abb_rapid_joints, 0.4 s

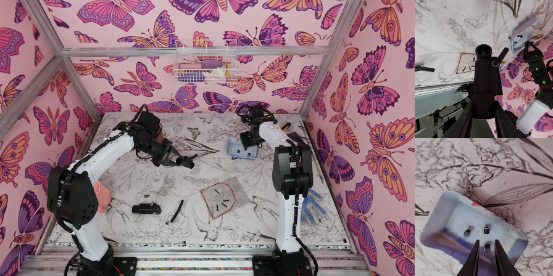R joints 7 124 101 -44 -4 -10, 508 -239 61, 36 10 -93, 29 -96 1, 20. L joints -20 105 90 -58 44 -71, 333 59 180, -5 -74 -68, 71 -50 50, 30. Camera -116 -51 884, 62 0 -78, 0 -100 -1
T_ROB_R: MoveAbsJ [6.6,124.5,101.0,-43.7,-3.6,-10.0], vmax, fine, tool0;
T_ROB_R: g_MoveTo 20.2;
T_ROB_L: MoveAbsJ [-20.2,105.1,90.1,-58.1,44.4,-70.7], vmax, fine, tool0;
T_ROB_L: g_MoveTo 29.9;

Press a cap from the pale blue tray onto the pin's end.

T_ROB_R: MoveAbsJ [6.6,128.6,102.3,-44.5,-3.4,-9.9], vmax, fine, tool0;
T_ROB_R: g_MoveTo 20.0;
T_ROB_L: MoveAbsJ [-20.2,105.2,90.2,-58.3,42.3,-70.6], vmax, fine, tool0;
T_ROB_L: g_MoveTo 0.0;
